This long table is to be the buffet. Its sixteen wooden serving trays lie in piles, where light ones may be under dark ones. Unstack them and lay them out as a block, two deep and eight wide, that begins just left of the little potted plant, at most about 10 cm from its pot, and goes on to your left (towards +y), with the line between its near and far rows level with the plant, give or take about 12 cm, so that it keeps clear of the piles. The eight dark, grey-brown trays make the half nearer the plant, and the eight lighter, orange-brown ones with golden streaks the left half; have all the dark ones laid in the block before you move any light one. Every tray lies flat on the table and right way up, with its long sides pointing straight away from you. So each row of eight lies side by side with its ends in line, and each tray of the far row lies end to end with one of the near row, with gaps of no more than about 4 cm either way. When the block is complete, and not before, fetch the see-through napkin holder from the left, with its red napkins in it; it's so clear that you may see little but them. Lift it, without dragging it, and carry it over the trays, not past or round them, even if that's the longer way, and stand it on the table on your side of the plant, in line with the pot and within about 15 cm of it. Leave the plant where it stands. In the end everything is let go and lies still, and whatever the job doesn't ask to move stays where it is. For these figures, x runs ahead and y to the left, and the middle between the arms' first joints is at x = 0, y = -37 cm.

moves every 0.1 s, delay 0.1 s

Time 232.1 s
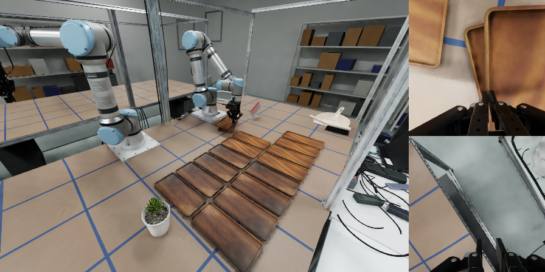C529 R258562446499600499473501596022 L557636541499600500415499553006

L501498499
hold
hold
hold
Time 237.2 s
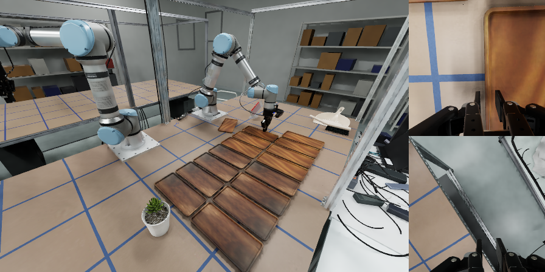C529 R258562446499600499473501596022 L614643523500600500431500428022

L499491500
L499485500
L499479500
L500482499
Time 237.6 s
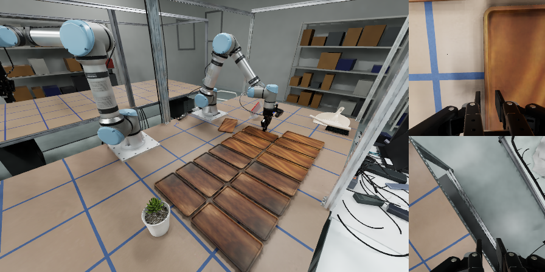C529 R258562446499600499473501596022 L613642523500600500431500428022

L500486499
L501491499
L501495499
L501497499
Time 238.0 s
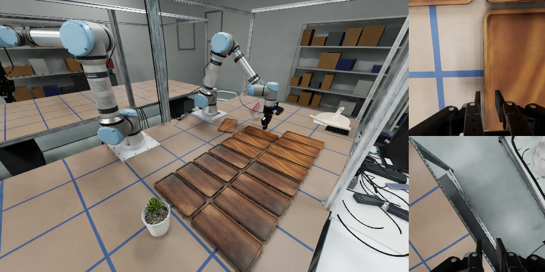C529 R258562446499600499473501596022 L613639523500600500431500428022

L501498499
hold
hold
hold
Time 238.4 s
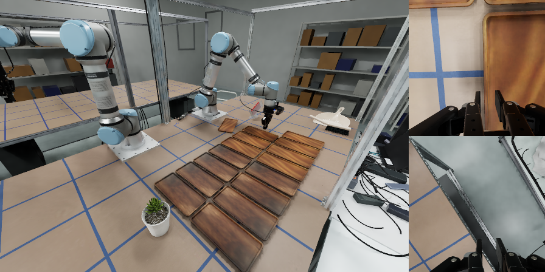C529 R258562446499600499473501596022 L614638523500600500431500428022

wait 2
L497499501500501500500
L491497503500505500500
L481492506500511500500
L469488510501518501500
L457484514501525501500
L445482518501532501500
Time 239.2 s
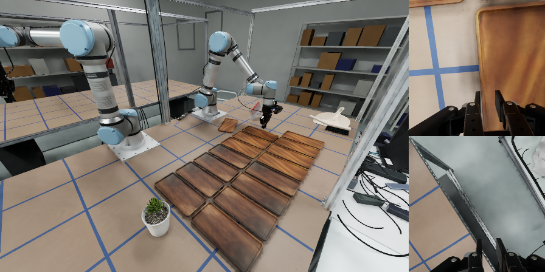C529 R258562446499600499473501596022 L610636524500600500426500433022

L435481521501537501500
L427482525500542500500
L421484528500546500500
L417488530500548500500
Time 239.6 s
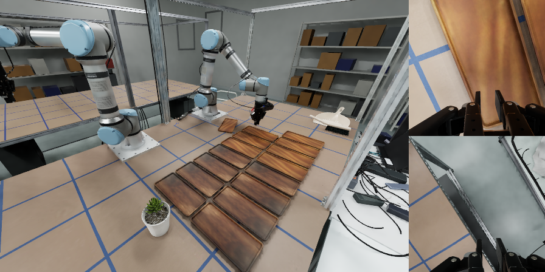C529 R258562446499600499473501596022 L596632528500600501409500458022

L415492532500549500500
L416497532500549501500
L419501532500547501500
L425505530500544501500
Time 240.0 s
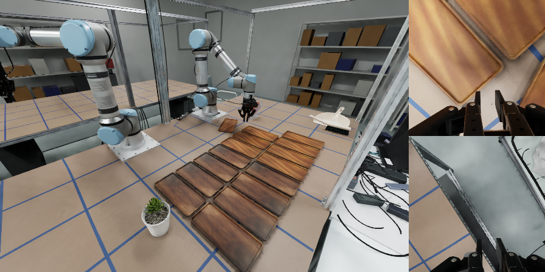C529 R258562446499600499473501596022 L576629535500600501400500497022

L432508528500540500500
L441509525500535500500
L452509520500529500500
L465508515500521500500
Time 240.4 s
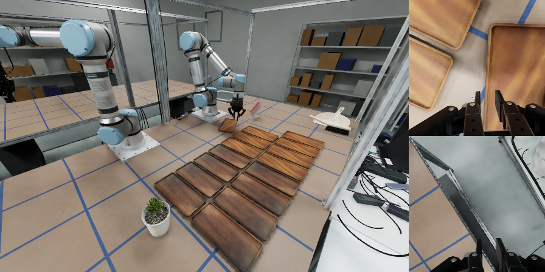C529 R258562446499600499473501596022 L559630542500600500405500531022

L477506510500514501500
L487504506500508501500
L493503503500504501500
L496502502
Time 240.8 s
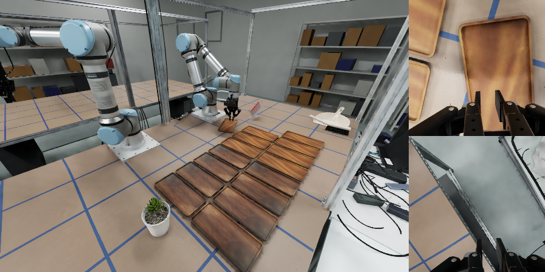C529 R258562446499600499473501596022 L553631544500600500410500544022

L497501501
L498501501
hold
hold
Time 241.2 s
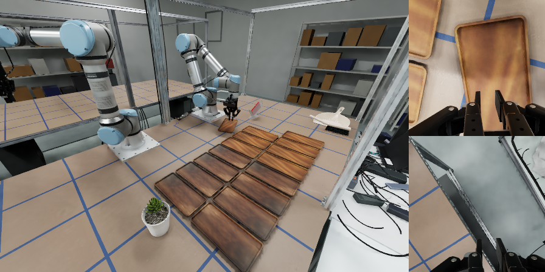C529 R258562446499600499473501596022 L552632545500600500411500545022

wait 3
L505502499500498500500
L510505497500497500500
L514507496500495499500
L517509495500494499500
L518511495500494499500
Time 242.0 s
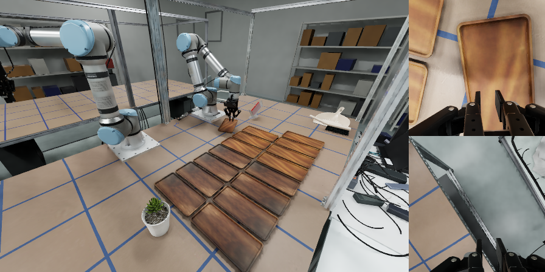C529 R258562446499600499473501596022 L553633545499600500410499543022

L518512495500494500500
L517513495500494500500
L516514495500495500500
L512511496499496500500
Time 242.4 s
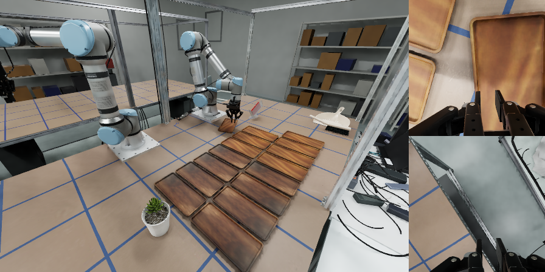C529 R258562446499600499473501596022 L557636543500600501408499538022

L509512497499497500500
L507513497
L505512498
L503513499
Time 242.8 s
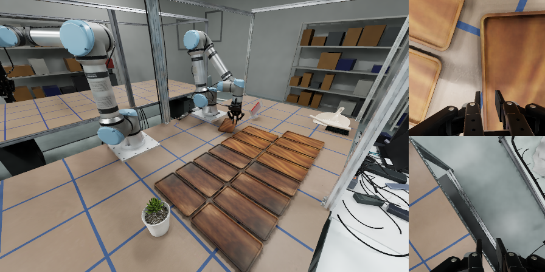C529 R258562446499600499473501596022 L560639543500600500407500535022

L502513499
L501511500
L500510500
L500509500
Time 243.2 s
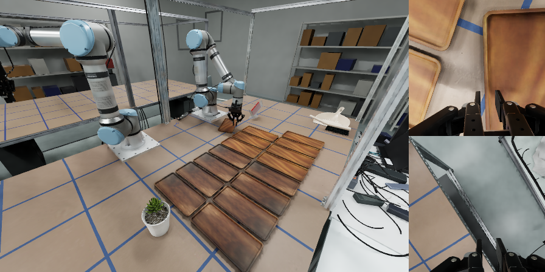C529 R258562446499600499473501596022 L560642542500600500406500535022

L500507500
L500506500
L500504500500499500478
L500503500500499500478
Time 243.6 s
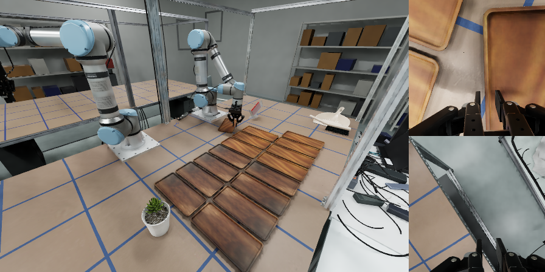C529 R258562446499600499473501596022 L560643542500600500406500535022

L500502500500499500478
hold
L500499500500500500488
L500497500500500500494
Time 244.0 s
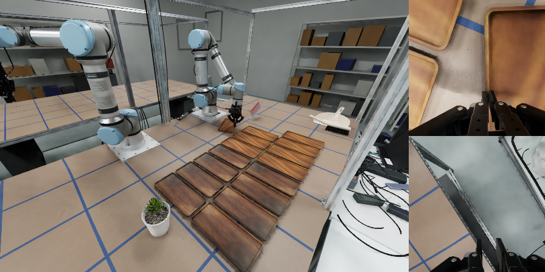C529 R258562446499600499473501596022 L560644542500600500406500534006

L500490500501500500494
L500484500500500500494
L501478500
L501482499
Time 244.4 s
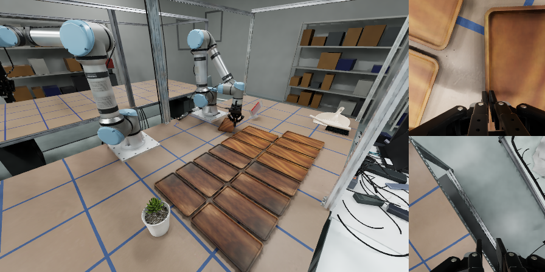C529 R258562446499600499473501596022 L560642543499600500406499534006

L500486500
L501492499
L501495500
L501497499
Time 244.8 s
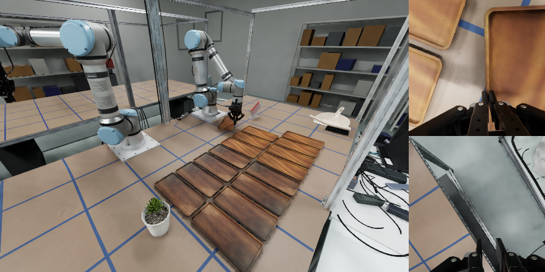C529 R258562446499600499473501596022 L560639543499600500406500534006

L501498499
hold
hold
hold
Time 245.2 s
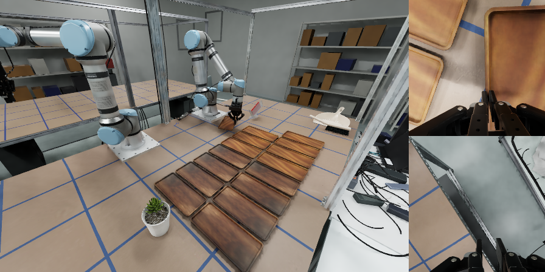C529 R258562446499600499473501596022 L560638542500600500406500534006

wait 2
L504499499501498500494
L518497497501492500494
L539494494501482500494
L563491491501471500494
L588490490500460500494
L609490491500451500494
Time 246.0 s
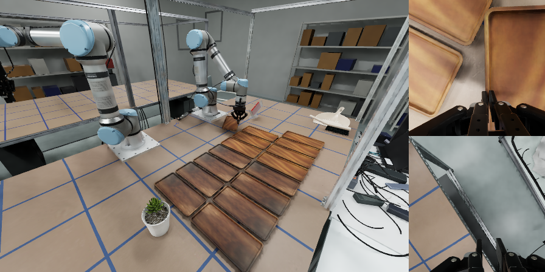C529 R258562446499600499473501596022 L568637541500600500402500522006

L624493495500445500494
L634497501500441500494
L604500504500454500494
L604504509500454500494
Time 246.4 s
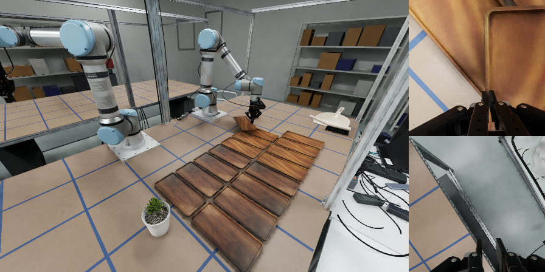C529 R258562446499600499473501596022 L596635539500600500402500479006

L600507513500456500494
L599509517500456500494
L590510518500460500494
L570510516500469500494
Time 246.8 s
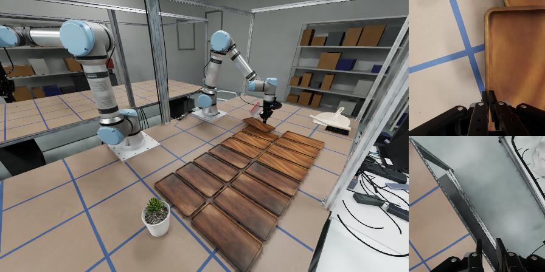C529 R258562446499600499473501596022 L621636542500600500416500445006

L546508512500479500494
L527505508500488501494
L514503505500493501494
L507502503500497501494
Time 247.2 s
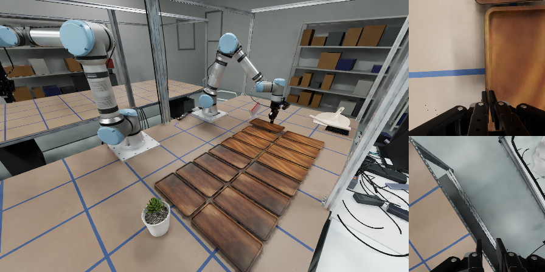C529 R258562446499600499473501596022 L634637545500600500429500429006

L503502502
L501502502
hold
hold
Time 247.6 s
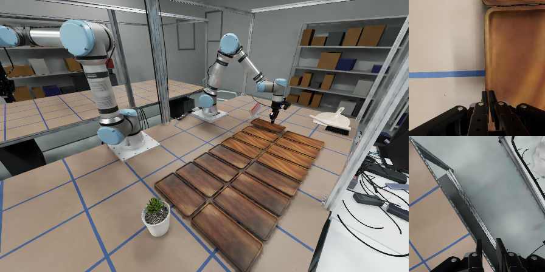C529 R258562446499600499473501596022 L635638545500600500431500428006

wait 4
L499505499
L500509499
L500513499
L500515499
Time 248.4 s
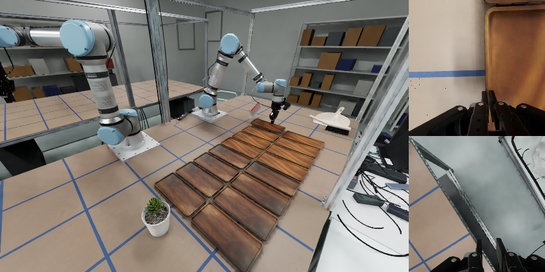C529 R258562446499600499473501596022 L635639546499600500431499428006

L500514499
L500513499
L500510500
L500507500
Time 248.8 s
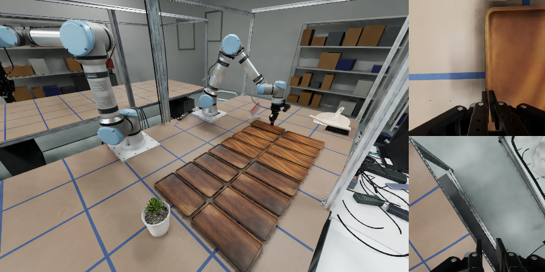C529 R258562446499600499473501596022 L635642545499600500431499428006

L500505500500500500516
L500503500500500500516
L500502500500500500516
L500501500500500500516
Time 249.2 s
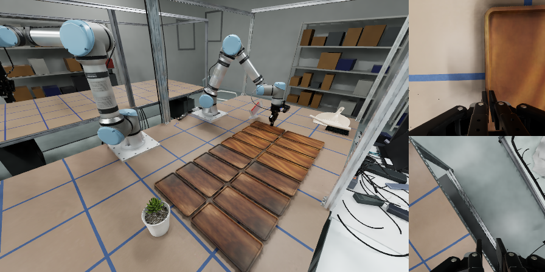C529 R258562446499600499473501596022 L635643545499600500431499428009

L500499500500500500510
L500496500
L500490500
L500484500
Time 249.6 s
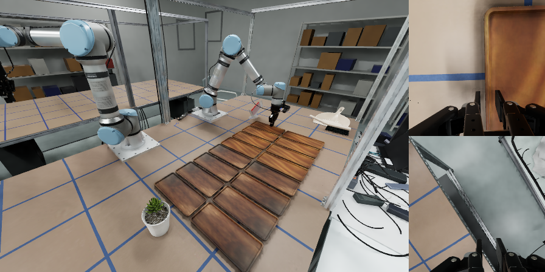C529 R258562446499600499473501596022 L635644546499600500431499428022

L501479499500500499535
L501476499500500499535
L501474499500500499535
L501479499500500499535
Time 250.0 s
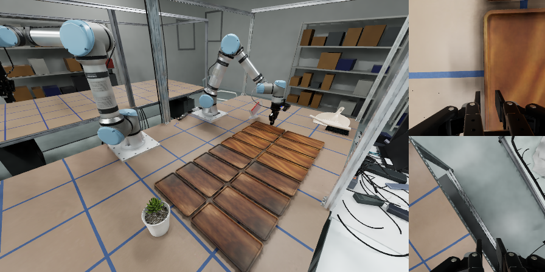C529 R258562446499600499473501596022 L635640546499600500431499428027

L501485500500500500524
L501491500500500500510
L501494500
L501496500
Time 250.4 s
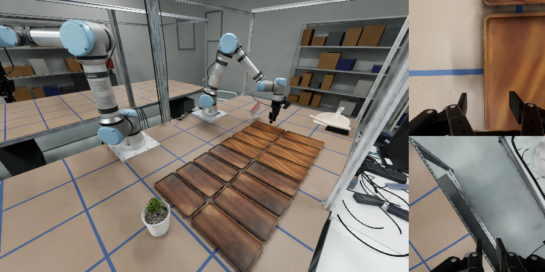C529 R258562446499600499473501596022 L635636545499600500431500428057

L501497500
L501498500
hold
hold
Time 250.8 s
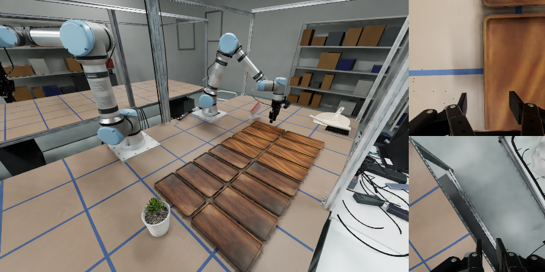C529 R258562446499600499473501596022 L635635545499600500431500428057

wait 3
L499500500501499500500
L498498502502497499500
L495495505503493499500
L492491508505488499500
L488488512507483498500
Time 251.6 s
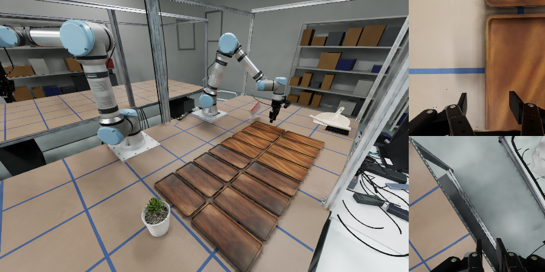C529 R258562446499600499473501596022 L635635546500600501433501426057

L484485515509479497500
L481481519510474496500
L478478522512471495500
L476474525512467493500
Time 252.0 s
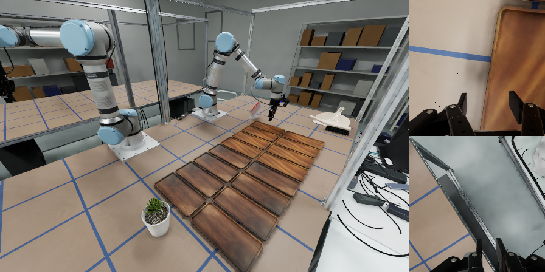C529 R258562446499600499473501596022 L632631549502600508446508416057

L474471527513465491500
L473468529514462488500
L473466531514461486500
L473464532514460483500
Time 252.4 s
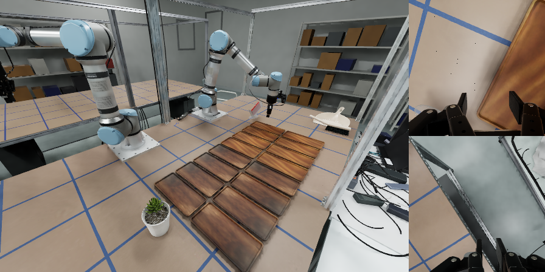C529 R258562446499600499473501596022 L626624556504598520473520406057

L473463533513460481500
L473462533513461479500
L474462532512462478500
L475462532511463477500
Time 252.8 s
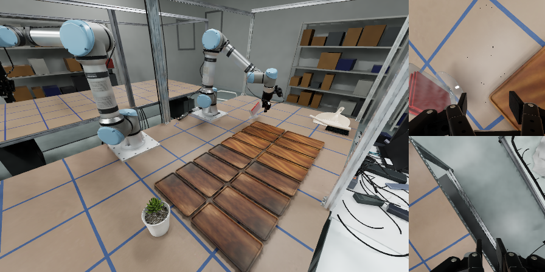C529 R258562446499600499473501596022 L620615563510594534509533406057

L476463530509465476500
L478464529508468476500
L479466527507471476500
L481469524506474477500
